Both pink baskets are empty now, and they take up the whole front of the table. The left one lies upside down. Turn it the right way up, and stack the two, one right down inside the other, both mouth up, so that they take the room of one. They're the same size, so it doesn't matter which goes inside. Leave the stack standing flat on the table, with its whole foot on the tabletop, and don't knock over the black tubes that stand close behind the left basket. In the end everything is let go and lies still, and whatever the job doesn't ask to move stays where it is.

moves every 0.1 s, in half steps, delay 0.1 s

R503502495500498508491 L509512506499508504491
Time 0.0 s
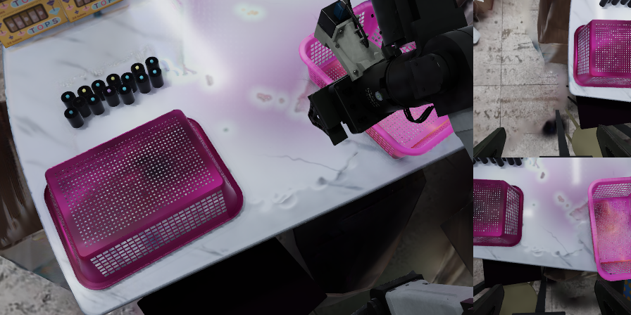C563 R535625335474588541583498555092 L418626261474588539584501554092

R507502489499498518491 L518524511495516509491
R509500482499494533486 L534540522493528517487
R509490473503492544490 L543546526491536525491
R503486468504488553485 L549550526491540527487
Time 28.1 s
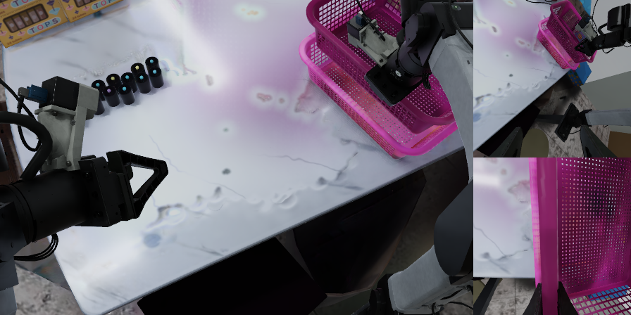C563 R565656363502594534577477559014 L474612303560557556577440479059

R500496500
R498494499
R498494499
R498494499
R498494499
R498494499
R498494499
R498496499
hold
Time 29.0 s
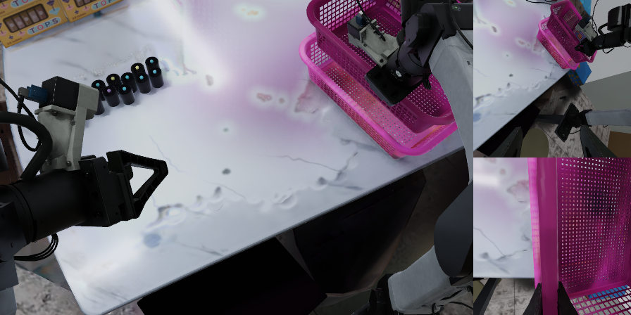C563 R565655363503594534577476559014 L474612303560557556577440479059

hold
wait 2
R499518504
R498536508
R499562504
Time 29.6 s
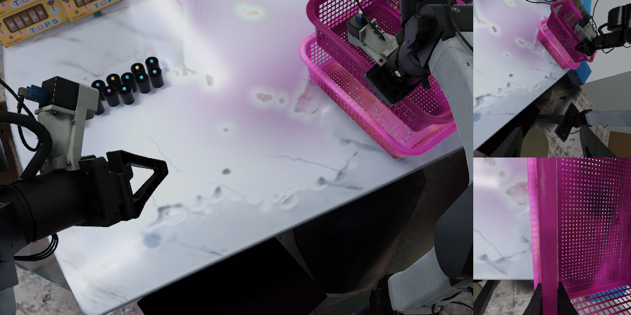C563 R565656364502593536577475559014 L474612303560557556577440479059

R499580498
R500586494494500500490
R500584492494500500490
R502572494
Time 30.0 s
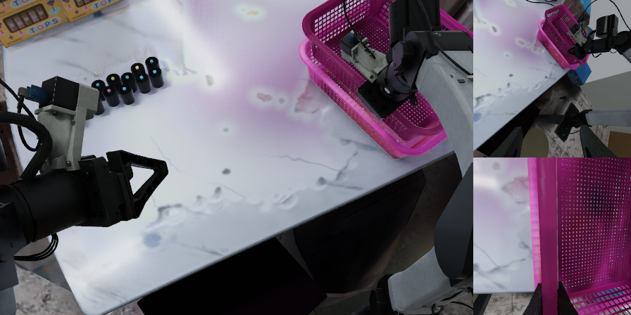C563 R564668365502593537577475559014 L474612303560557556577440479059

R500568494494500500490
R500560494494500500490
R502558494494500500490
R502546494492500500490
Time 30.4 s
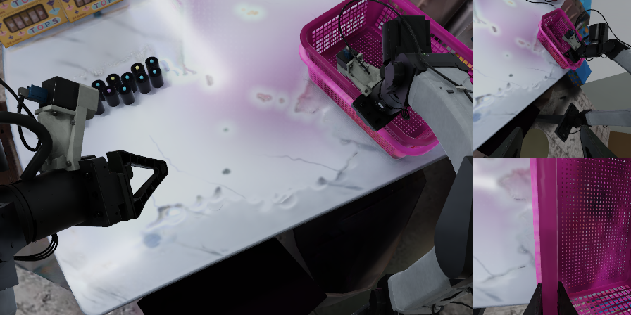C563 R564676365502592538577474559014 L474612303560557556577440479059

R500534494490500499490
R501526496492500500523
R501526498492500500523
R501526496492500500517
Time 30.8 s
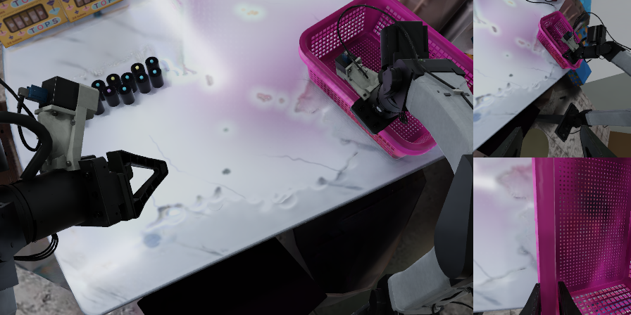C563 R564678364503592539576473559027 L474612303560557556577440479059

R500528494489500501500
R500526494489500501500
R500520494491500502500
R500488492496500501505
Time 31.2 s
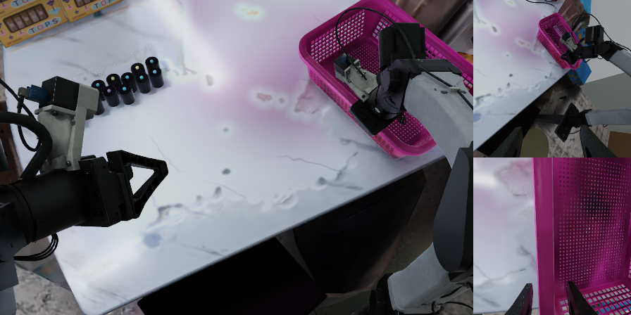C563 R565680364503593536576475559036 L474612303560557556577440479059

R500462492500500500505
R500420492504500501512
R500376500510500501510
R499346504516500500515
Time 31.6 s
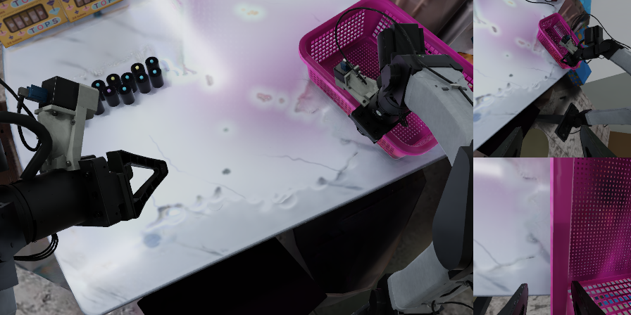C563 R565679359503596527576481562047 L474612303560557556577440479059

R498338506521500499511
R498386508518500501506
R497432510516500500500
R498466506510500501500
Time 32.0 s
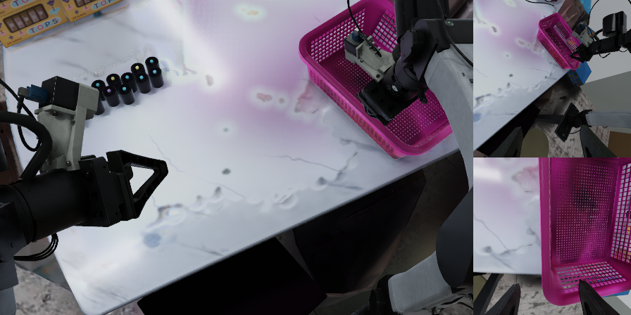C563 R565660359503595531576478561060 L474612303560557556577440479059

R499472504508500500500
R499474502508500500500
R499472504508500500500
R499474504508502500500
R499476504508500500500
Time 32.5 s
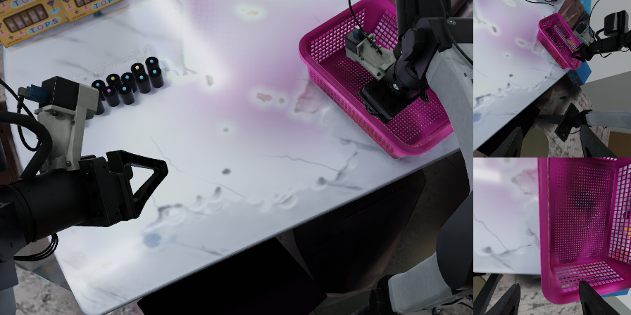C563 R564659359503595532576477560060 L474612303560557556577440479059

R499486502
R500496500
hold
hold
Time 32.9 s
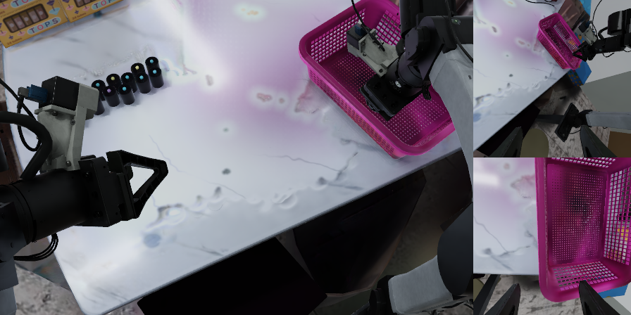C563 R564656359503594535576475560060 L474612303560557556577440479059

hold
hold
hold
hold
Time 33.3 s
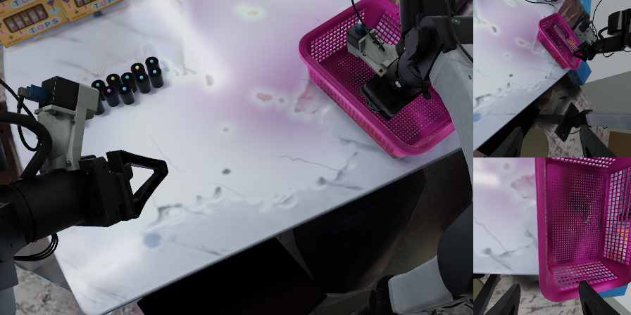C563 R564656359503594535576475560060 L474612303560557556577440479059

hold
hold
hold
hold
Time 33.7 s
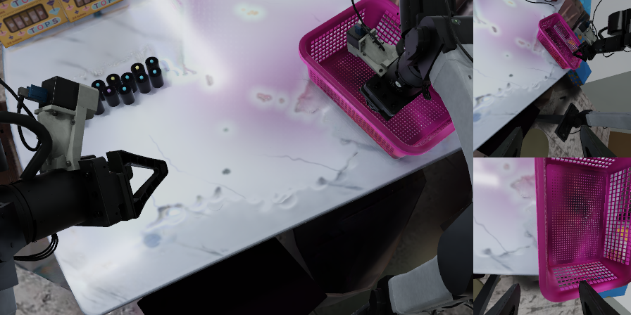C563 R564656360503594535576475560060 L474612303560557556577440479059

hold
hold
hold
hold
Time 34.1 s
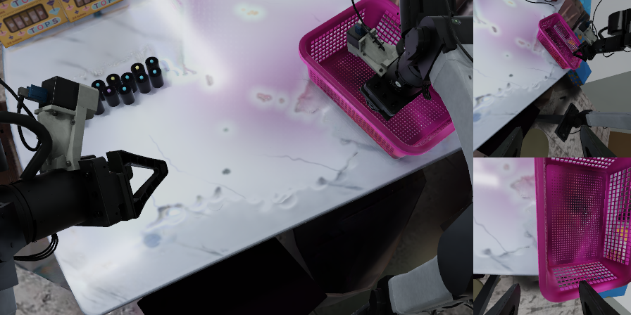C563 R564656360503594535576475560060 L474612303560557556577440479059

done
